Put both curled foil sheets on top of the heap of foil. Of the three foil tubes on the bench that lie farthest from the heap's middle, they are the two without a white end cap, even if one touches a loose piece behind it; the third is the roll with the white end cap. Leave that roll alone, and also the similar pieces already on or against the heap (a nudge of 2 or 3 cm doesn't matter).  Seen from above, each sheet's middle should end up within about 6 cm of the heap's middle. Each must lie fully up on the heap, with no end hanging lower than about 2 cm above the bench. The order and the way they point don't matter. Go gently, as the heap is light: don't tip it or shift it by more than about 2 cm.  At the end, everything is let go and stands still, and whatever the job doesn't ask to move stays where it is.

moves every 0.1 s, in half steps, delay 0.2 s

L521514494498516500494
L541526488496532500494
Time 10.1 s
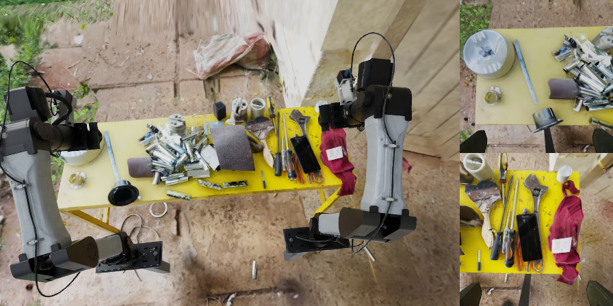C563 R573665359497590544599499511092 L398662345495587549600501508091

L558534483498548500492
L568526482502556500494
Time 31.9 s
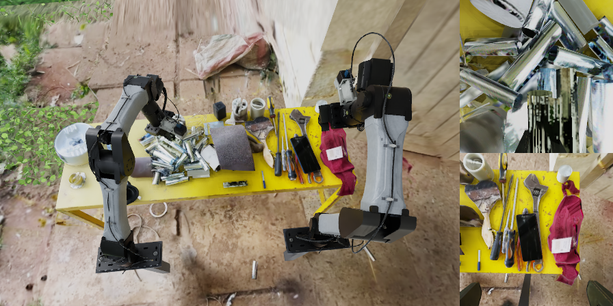C563 R573665359497590544599499511092 L445719376529594481448499414016

L501518494
L500510496498500502514
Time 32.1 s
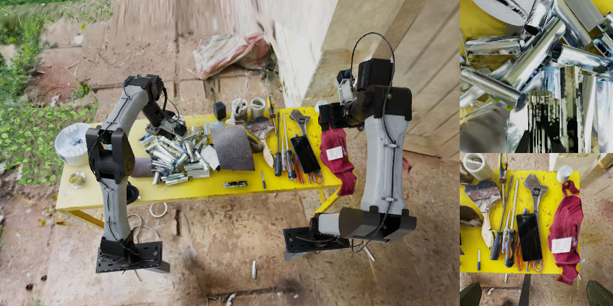C563 R573665359497590544599499511092 L445721376529594481448499415016

L500506496498500502513
L500504496500500502507
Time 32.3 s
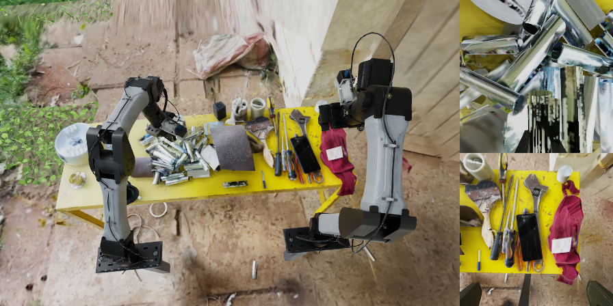C563 R573665359497590544599499511092 L445722376529594481448499415025

L500502496
L500502496
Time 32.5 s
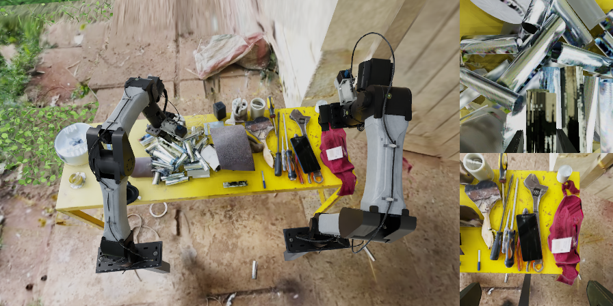C563 R573665359497590544599499511092 L445722376529594481448499415029

hold
L502476498
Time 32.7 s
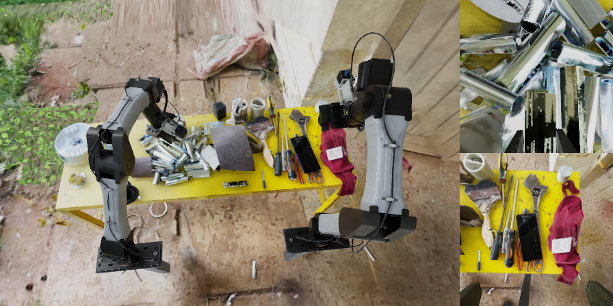C563 R573665359497590544599499511092 L444722376529594481448498415029

L500456496
L493422493500490498506
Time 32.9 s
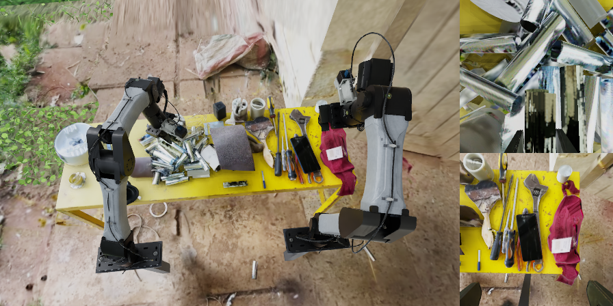C563 R573665359497590544599499511092 L444721375528594479448497415029

L487400493505478494506
L468394473507466493516
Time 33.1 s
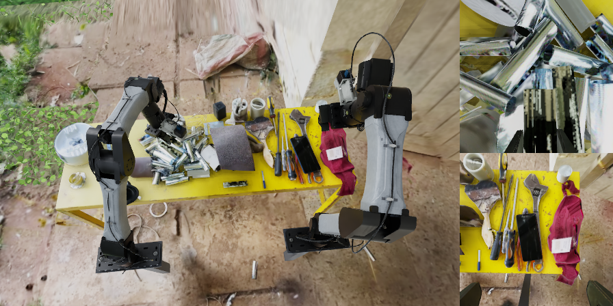C563 R573665359497590544599499511092 L444718373528593477449494414033

L454386458509456489513
L451392443509456489519
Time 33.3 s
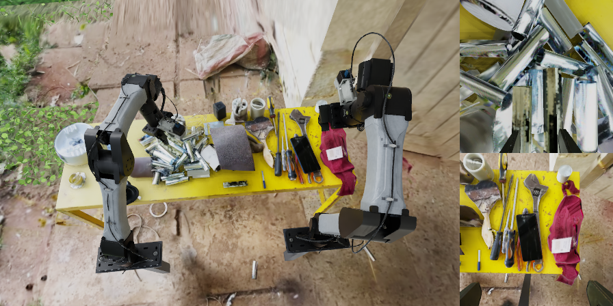C563 R573665359497590544599499511092 L442714372529593477454493412041

L460416448507462489513
L474442456503470488506
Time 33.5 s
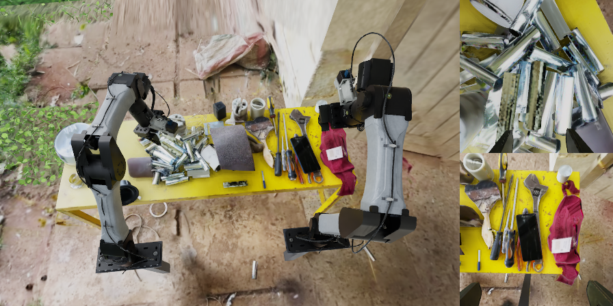C563 R573665359497590544599499511092 L435704366533593484467496406057

L483458466503476490500
L486462473505480490510
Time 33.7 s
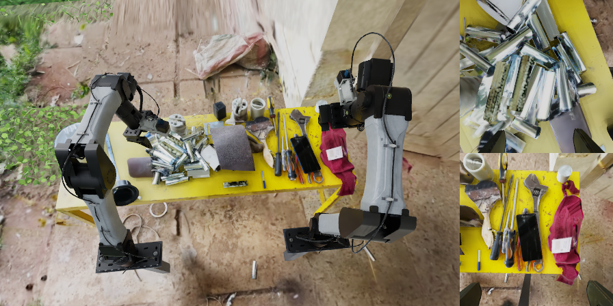C563 R573665359497590544599499511092 L432701363535592486472496404059

L490462477507482493510
L492462481507486493505
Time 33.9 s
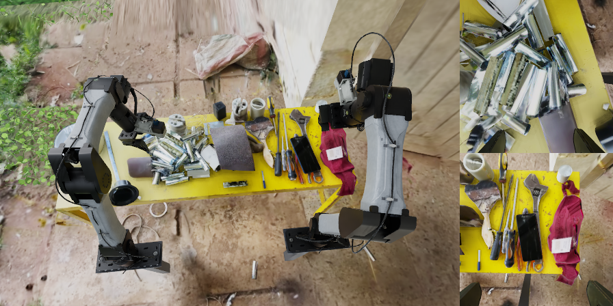C563 R573665359497590544599499511092 L430700360537592487478495403067

L495464484507488493500
L495468486507488493500
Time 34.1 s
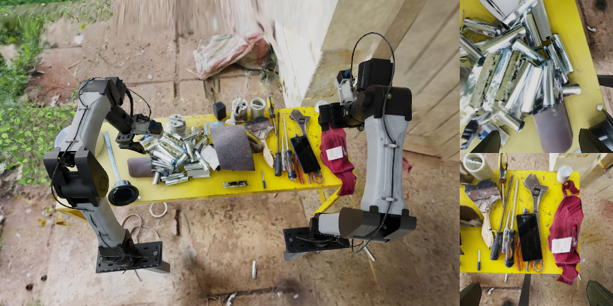C563 R573665359497590544599499511092 L429699359538592488481495402069

L495468486507490493500
L495468486507490493500
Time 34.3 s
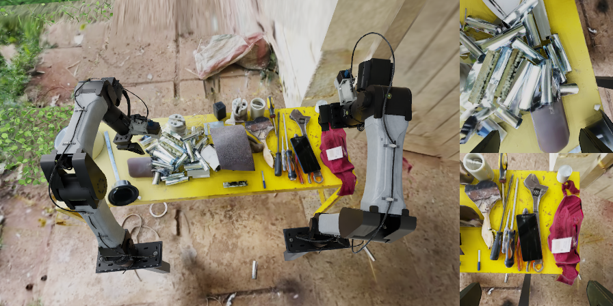C563 R573665359497590544599499511092 L428698358538592489483495402069

L497468486507490493500
L501470490507492495500
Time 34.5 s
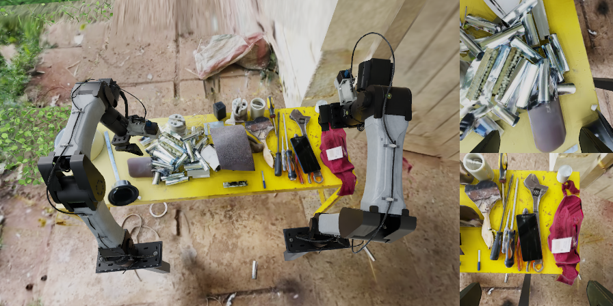C563 R573665359497590544599499511092 L427698357539591490485496401069

L505474492507494495500
L505476494507496495500
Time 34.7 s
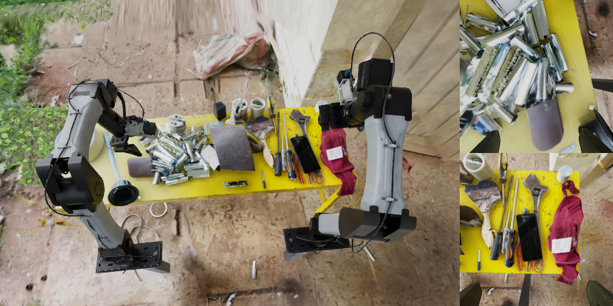C563 R573665359497590544599499511092 L427697356540591491486496401069

L507478495507496495500
L506476497507496495500
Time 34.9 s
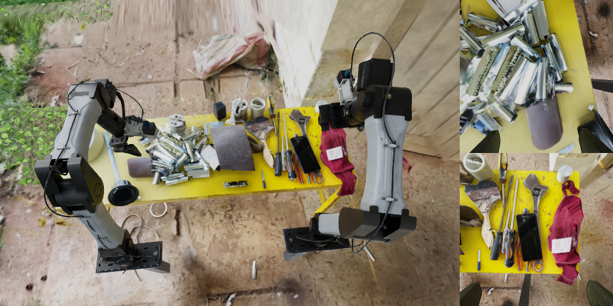C563 R573665359497590544599499511092 L427697356540591491487496401069

L506476497507496495500
L504480498506498497500
